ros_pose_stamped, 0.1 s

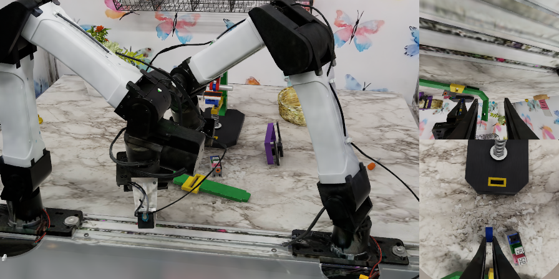R 258 16 45, 50 -3 -87, -3 -100 2, 10. L 59 78 67, 49 13 -87, -24 97 1, 38. Camera -722 -154 617, 87 12 -48, 14 -99 0
right_pose: {position: {x: 0.2577, y: 0.0160, z: 0.0446}, orientation: {x: 0.966, y: -0.013, z: 0.259, w: 0.011}}
right_gripper: {position: 0.0097}
left_pose: {position: {x: 0.0590, y: 0.0782, z: 0.0669}, orientation: {x: -0.115, y: 0.959, z: 0.036, w: 0.257}}
left_gripper: {position: 0.0379}

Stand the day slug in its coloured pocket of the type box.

right_pose: {position: {x: 0.2578, y: 0.0169, z: 0.0524}, orientation: {x: 0.964, y: -0.016, z: 0.264, w: 0.001}}
right_gripper: {position: 0.0000}
left_pose: {position: {x: 0.0590, y: 0.0783, z: 0.0669}, orientation: {x: -0.115, y: 0.959, z: 0.036, w: 0.257}}
left_gripper: {position: 0.0381}
